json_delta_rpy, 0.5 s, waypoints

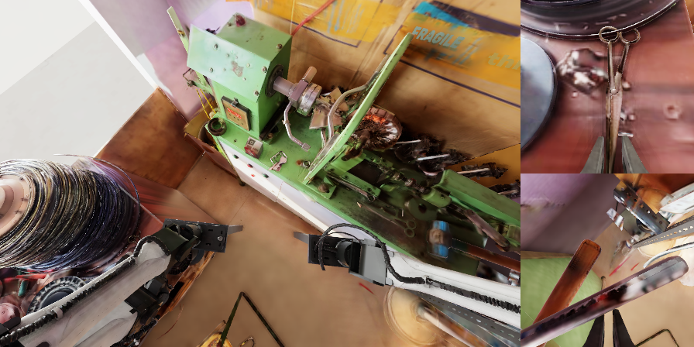R -47 -723 161, 11 -38 -92, -96 -29 0, 8. L -109 397 15, 29 62 -73, 89 -46 -5, 17. Camera 57 -2 666, 28 8 -96, 10 -99 -5

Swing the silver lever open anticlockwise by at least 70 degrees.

{"right": {"position": {"x": -0.8, "y": -1.2, "z": -3.2}, "rotation": {"roll": -0.3, "pitch": -0.2, "yaw": 0.0}, "grip": 0.08}, "left": {"position": {"x": 19.4, "y": -3.3, "z": 3.8}, "rotation": {"roll": 0.9, "pitch": -3.9, "yaw": 0.0}, "grip": 0.11}}
